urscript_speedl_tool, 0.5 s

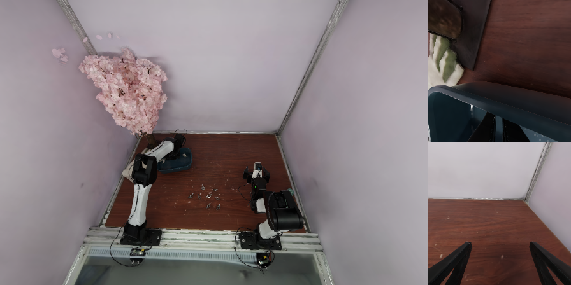R 245 820 456, 16 22 96, 99 -7 -15, 93. L -329 904 600, -43 88 21, 90 38 22, 9. Camera 930, -1 77 63, 100 1 0

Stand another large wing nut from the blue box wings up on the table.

speedl(in_tool([0.000, 0.000, 0.000, 0.00, 0.00, 0.00]), a=5) # right
rq_move(2) # right
speedl(in_tool([0.025, -0.036, -0.085, -0.02, -0.01, 0.00]), a=5) # left
rq_move(255) # left
